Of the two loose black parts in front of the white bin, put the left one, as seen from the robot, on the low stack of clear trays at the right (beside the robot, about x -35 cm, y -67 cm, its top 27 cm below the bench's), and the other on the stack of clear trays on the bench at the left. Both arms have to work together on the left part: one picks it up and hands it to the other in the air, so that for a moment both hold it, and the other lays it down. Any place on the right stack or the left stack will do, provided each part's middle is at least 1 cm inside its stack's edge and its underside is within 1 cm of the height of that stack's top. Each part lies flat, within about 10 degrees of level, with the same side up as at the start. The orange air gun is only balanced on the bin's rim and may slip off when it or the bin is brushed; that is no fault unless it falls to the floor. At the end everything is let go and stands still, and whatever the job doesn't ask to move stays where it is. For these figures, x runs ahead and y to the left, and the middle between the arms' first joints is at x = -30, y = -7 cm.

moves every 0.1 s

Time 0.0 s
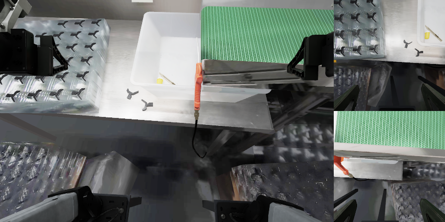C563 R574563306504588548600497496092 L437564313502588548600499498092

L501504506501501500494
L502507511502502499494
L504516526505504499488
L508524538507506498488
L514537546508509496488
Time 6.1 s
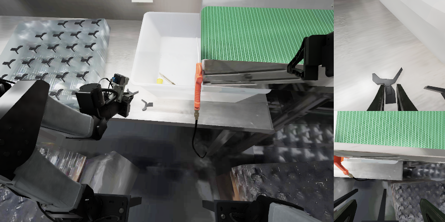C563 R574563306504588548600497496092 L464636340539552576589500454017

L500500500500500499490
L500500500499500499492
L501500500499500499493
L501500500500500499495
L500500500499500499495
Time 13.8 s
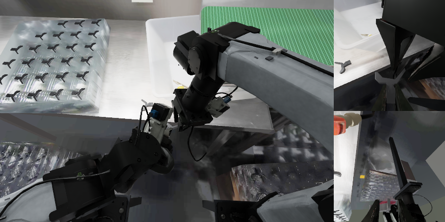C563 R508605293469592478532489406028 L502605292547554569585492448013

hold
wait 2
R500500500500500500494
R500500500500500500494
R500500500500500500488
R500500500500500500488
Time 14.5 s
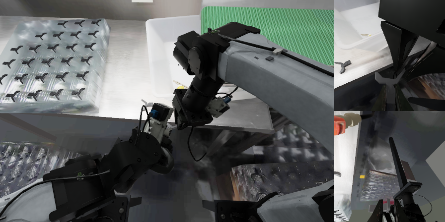C563 R508605293469592478532489406017 L502605292547554569585492448013

R500500500500500500491
R500500500500500500493
R500500500500500500495
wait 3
R500500500499500500504
hold
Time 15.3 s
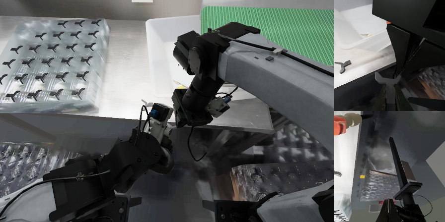C563 R508605293469592479532489406003 L502605292547554569585492448013

L500500500500500500530
L500500500500500500530
L500499500500500500517
hold
hold
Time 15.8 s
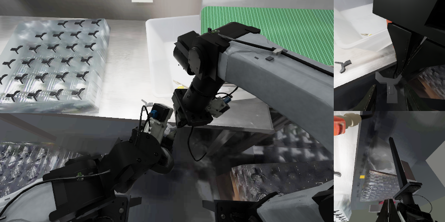C563 R509605293469592478532489406003 L502606292547555569585492448042

hold
R502502503 L499496500
R503503505 L497494499501499499500
R514505505 L497491498
R525507505501499500500 L497489498502499498500
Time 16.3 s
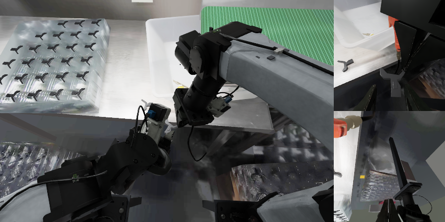C563 R510606294468592478531489406003 L500605291546555570586493449042

R546508499502499499500 L498494503501500499500
R560506492503498498500 L498499509500501499500
R573502487505497498500 L497509516498504502500
R579502485507495497500 L499517519497508504500
R585505482507493496500 L498522519497512505500
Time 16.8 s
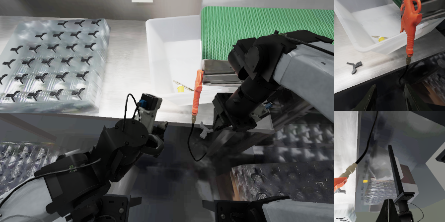C563 R534607291469593481525489404003 L496605298543554573588492454042

R587507482507491495500 L499522518497514504500
R589510481507490495500 L497519517498516503500
R589511479506488495500 L497515516500517501500
R586516474505487495500 L495514514501518501500
R583520470505487495500 L494513513502518500500
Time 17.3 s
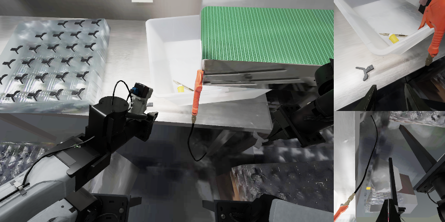C563 R574610282474596489522495403003 L487613310544557569586494449042

R580530466503487496500 L492511512504518499500
R578536465502487497500 L490509510505518499500
R574541462501487498500 L488507507507518499500
R571543461501487498500 L488505506508517498500
R561551463500488499500 L493508505508516498500
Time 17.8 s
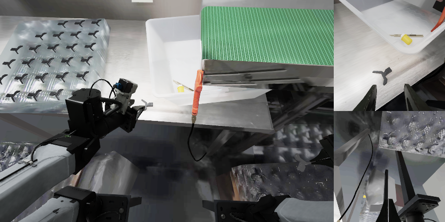C563 R607625269479598494525499403003 L477617319550552569582497442042

R552558466500489500500 L497512505507515498500
R538568470500491501500 L506519504504514498500
R526577471499492502500 L512524504502512498500
R514582474498493504500 L515525505501509498500
R508584476498495504500 L514525506499506499500
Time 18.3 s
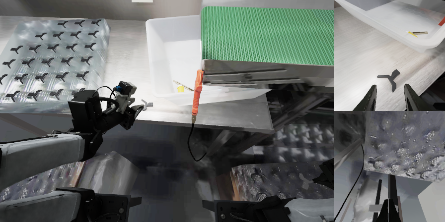C563 R624652260482598494530500405003 L476624323556547568577500436042

R503582480498496504500 L512518505499505499500
R498581482499497504500 L511511505500504499500
R494572486499497503500 L511503501501505499500
R494564489499498502500 L512500497501507499500
R497546492 L511498497502507499500
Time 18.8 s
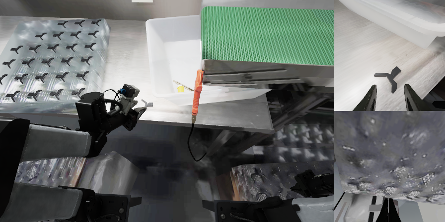C563 R623686254479597493533500405003 L477630324557549566577499436042

R501532494 L511498497502506499500
R505517496 L511498497502506499500
R507509498 L510498497502506499500
R505505498 L510499497501506499500
R504505498 L510499497501506499500
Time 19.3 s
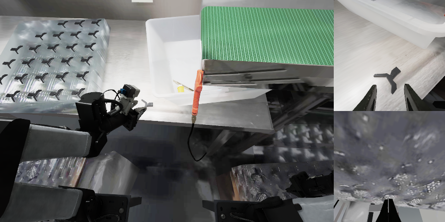C563 R623691254478597492533500406003 L477630324557549566576499435042

R504505498 L510498497501506499500
R504505498 L510498497501506499500
R504505498 L510498497502506499500
R504505498 L510498497502506499500
R502504497 L510499497501506499500
R501502498 L510499497501506499500
L510498497501506499500
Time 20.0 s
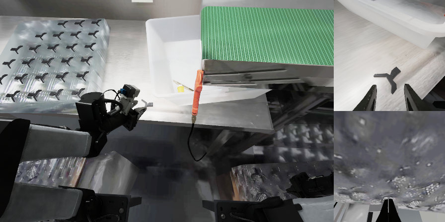C563 R624692253479597492533500406003 L477630324557549566576499435042

L510498497501506499500
L510498497501506499500
R500505500 L511501497502507498500
R500508500 L513504497502508498500
R499515499 L514511497502508498500
R499519499 L515515496501509498500
R499520500 L513518495500508499500
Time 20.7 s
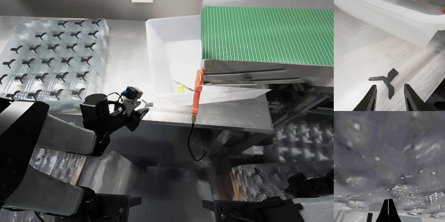C563 R624698253480598492533500406003 L479634325561547564573499432042

R498518500 L512517495500507499500
R499512500 L510511496501506499500
R500508500 L508508496500505499500
R500502500 L507503496500505499500
R500500500 L506502496499504499500
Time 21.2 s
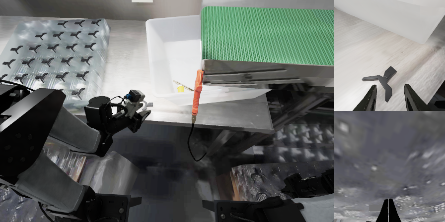C563 R624702253479597492533500406003 L480636325562546563571500430042

L506501496499504499500
L506501496499504499500
L506501497499504499500
L506501497499504499500
L506501497499503499500
L506501497499503499500
L506501497499503499500
L506501497499503499500
L506501497499503499500
L506501497499503499500
L506501497499503499500
L504501497499503499500
L503501498
L501501499
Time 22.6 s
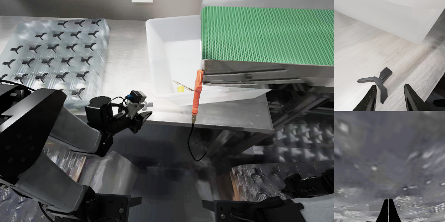C563 R624702253479598492533500406003 L482636324565545561569499428042

hold
hold
hold
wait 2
L495502502
L490504503
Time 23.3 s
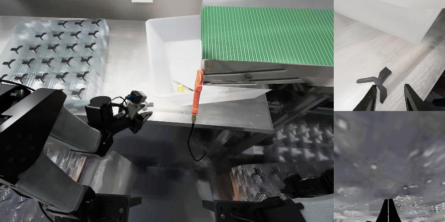C563 R623702253479597492533500406003 L482636323566545560568499427042

L492503503
R502499501 L492503503
L492504503500497501500
L492504503500497501500
L492504503500496502500
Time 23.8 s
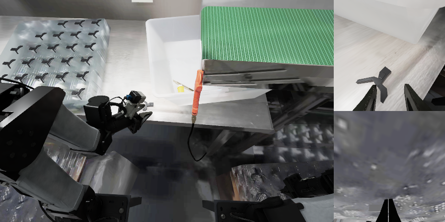C563 R623702253479597492533500406003 L482636323568544559566498425042

L493504503499496502500
R502499501 L492504503499496502500
R502499501 L492504503500496502500
R502499501 L493503503500496502500
R502499501 L492504503499496502500
R502499501 L492504503499496502500
R502499501 L493503503499496502500
R502499501 L493503504500496501500
R502499501 L488504505500496501500
R502499501 L484507507499496501500
R502499501 L485506506499495502500
R502499501 L488506505499495502500
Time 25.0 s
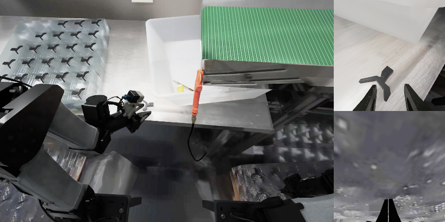C563 R623702253479597492533500406003 L481636324569543558565498424042

R502499501 L489506504499495503500
R502499501 L489506504499495503500
R502499501 L489506505499494503500
R502499501 L489505505499494502500
R502499501 L489506505499494502500
L489506504498494502500
L489506504498494502500
L490506504498494502500
L490506504498494502500
L489506504498494502500
L489506504498494502500
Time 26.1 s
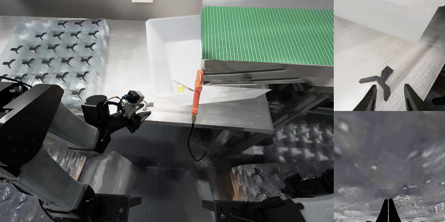C563 R624702253479598492533500406003 L481636324570543558564498423042

R501500500500500500524 L490506504498494502494
R501500500500500500524 L490506504498494502494
R501500500500500500514 L490506504498494502488
L490506503498495502488
L491506502498495502488
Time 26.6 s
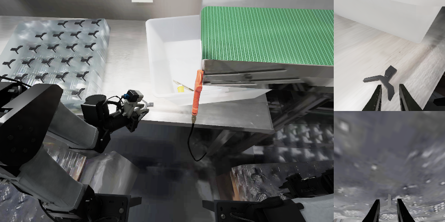C563 R624702253479598492533500406026 L480636325568543559566499425025

L493506501498496502488
L494506500498496501488
L495506499498497501490
L496506498498497501492
L496506498498498501494
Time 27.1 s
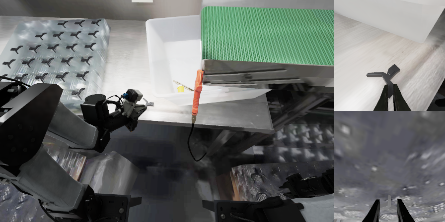C563 R624702253480598492533500406026 L479636326567544560567500426009

L496506497498498501495
L496506497498498501495
L496506497498498501495
R500496500 L496500495498498501504
R501493501 L496493493498498501500
R505480502 L490481490499495501500
R508470503 L484471488500493501500
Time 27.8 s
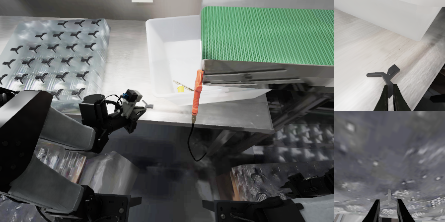C563 R625698253478597492533500406026 L478635322566548558568496427009

R510455504 L470450496504487501500
R509445504 L461433506508482502500
R505442504 L449425510508477502500
R504445504 L441423512507474502500
R499461503 L436428518508471502500
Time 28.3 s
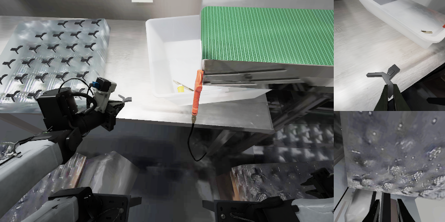C563 R630674255480598493533500406026 L461615320548552571584494447009

R498475502 L437437520507470503500
R497489502 L437459526503467503500
R497497501 L437473532501465503500
R498500501 L437482535499462502500
R498500501 L436486536499460502500
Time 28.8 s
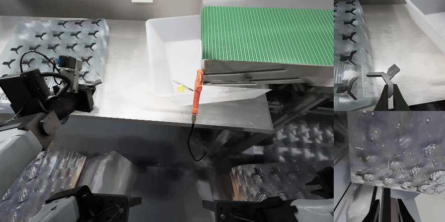C563 R630669255480598493533500406026 L439606330516556581599496483009

R498500502 L434484536501458503500
R498500502 L433484535501458503500
L435490528502463503500
L437494523503468503500
L451510510502479502500
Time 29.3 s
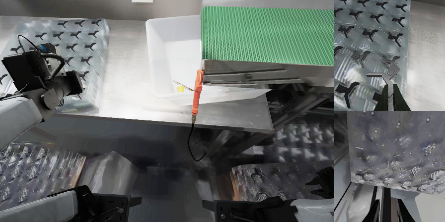C563 R630669255480598492533500406026 L419609341481561577597499525009

L465522502501489502500
L478518499501496502500
L485517495
L494507498
L501499502502502501500
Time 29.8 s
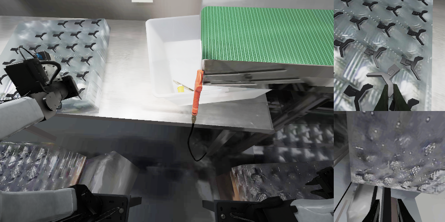C563 R630669255480598492532499405026 L411616341475562574595500532009

L503497502502502501500
L502497502502502501500
L501497501
L500497501
L500496501
L500496501
L500496501
L500496501
L500496501
L500497501
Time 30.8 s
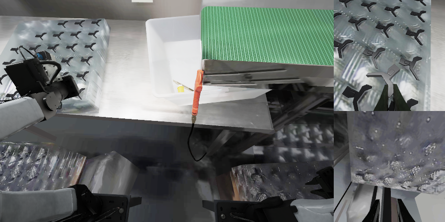C563 R630669255480598492533499406026 L411616342476562575595500531009

L501498500
hold
hold
L500498500
L500498500
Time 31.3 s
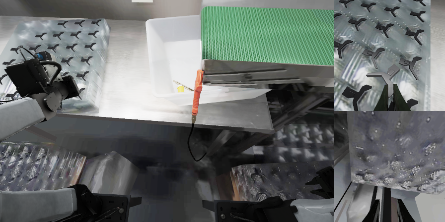C563 R630669255480598492533499406026 L411616342476562575595500530009

L500498500
L500498500
L500498500
L499498500
L499498500
L499501500
L499503501
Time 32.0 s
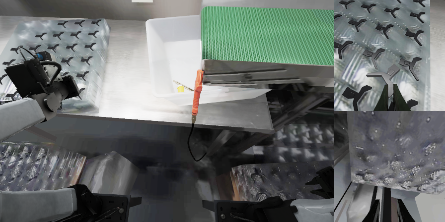C563 R630669255480598492533499406026 L411616342476561576595500530009

L499509501
L499515502499499500500
L500521501
L499522499
L498517498
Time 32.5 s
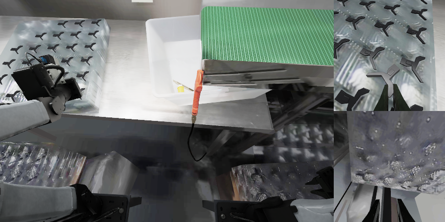C563 R630669255480598492533499406026 L411620343476560577595500530009

L498512498
L499505498
L499501498
L499501498
L498501498
L498501498
L499501498
L499501498
L499501498
L498501498
L498501498
L499501498
L499501498
L499501498
L498501498
L498501498
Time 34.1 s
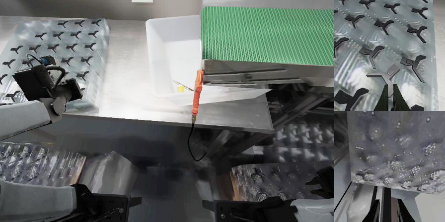C563 R630669255480598492533499406026 L411621343476560577595500530009

L498501499
hold
L499501499499499500514
L499500500499499500514
L499498502501499500509
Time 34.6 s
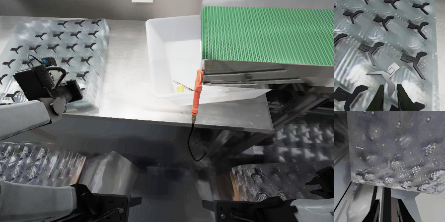C563 R630669255480598492533499406026 L411622342476562575595500530021

L498496503
L498496503
L498496503
L497486503503499501500
L497475503504499501500
L497455502506499502500
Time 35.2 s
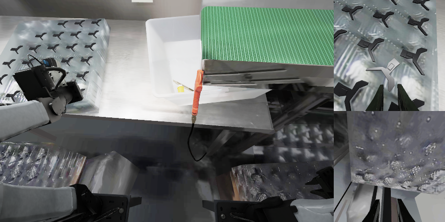C563 R630669255479598492533499406026 L412622340477564573595500530022

L497436503510499503500
L498426500511499504500
L500427494510499503500
L500443493508499503500
L498455496507499503500
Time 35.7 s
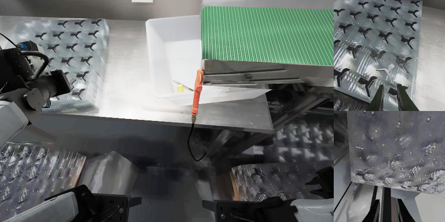C563 R630669255479598492533499406026 L413602336476560576595500530022

L499483499503499501500
L500503500499500500500
L500505501
L499505501
L499504501
L499504501
L499504501
L499504501
L499504501
